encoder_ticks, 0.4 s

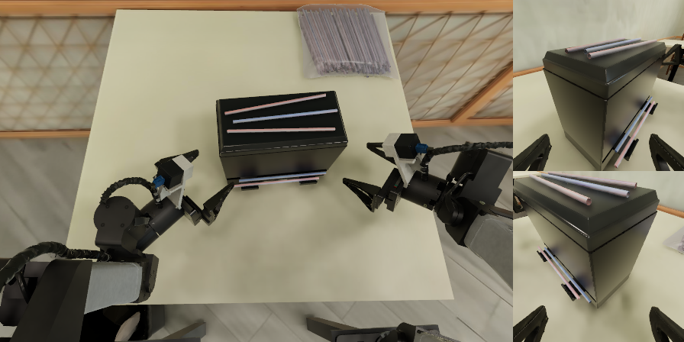R joints -20 85 36 -1 -63 -44, 335 -194 123, 59 73 -34, 77 -63 -3, 93. L joints -4 98 14 79 43 3, 330 95 126, 69 -72 -7, -72 -69 2, 93. Camera 107 33 660, 38 -4 -92, -4 -100 3
1815,3014,2460,2041,1332,1542,93,2005,3161,2204,2943,2532,2081,93

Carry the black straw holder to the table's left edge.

1901,3090,2543,2061,1346,1566,93,1970,3202,2271,2914,2516,2086,93
